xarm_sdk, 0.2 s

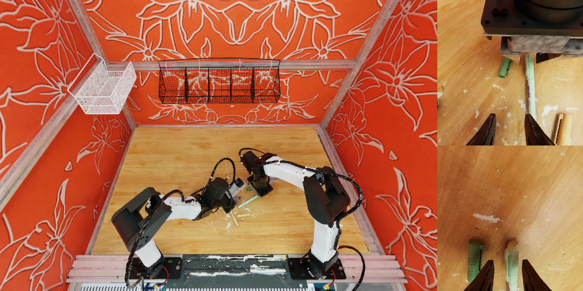R 299 -121 27, 4 -9 -100, -86 -51 1, 32. L 268 -17 52, 44 -66 -61, -84 -55 -1, 33. Camera -131 54 877, 64 1 -77, 0 -100 -1
right.set_servo_cartesian([299.1, -121.1, 27.3, 179.4, -5.4, -59.2])
right.set_gripper_position(295)
left.set_servo_cartesian([268.3, -17.1, 51.6, -178.9, -52.1, -57.7])
left.set_gripper_position(302)

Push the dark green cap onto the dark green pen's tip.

right.set_servo_cartesian([305.2, -118.7, 73.4, 180.0, -4.9, -62.9])
right.set_gripper_position(302)
left.set_servo_cartesian([284.5, 36.7, 75.8, -179.6, -49.5, -56.0])
left.set_gripper_position(305)
